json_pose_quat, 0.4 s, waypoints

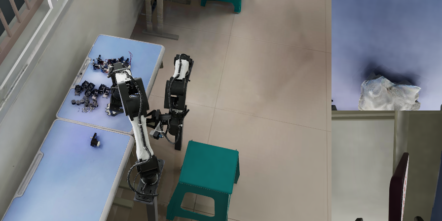R 139 -72 5, 96 16 -23, 23 3 97, 46. L 264 -2 181, 34 8 -94, -28 96 -1, 93. Camera -240 968 1605, 15 -57 -81, -97 -25 0
{"right": {"position": [0.139, -0.072, 0.005], "rotation": [0.398, 0.509, 0.596, 0.477], "gripper": 0.046}, "left": {"position": [0.264, -0.002, 0.181], "rotation": [0.175, -0.140, 0.974, 0.018], "gripper": 0.093}}

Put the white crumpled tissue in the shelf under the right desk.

{"right": {"position": [0.127, -0.076, 0.014], "rotation": [0.386, 0.483, 0.609, 0.497]}, "left": {"position": [0.266, 0.001, 0.159], "rotation": [0.167, -0.137, 0.976, 0.030], "gripper": 0.094}}
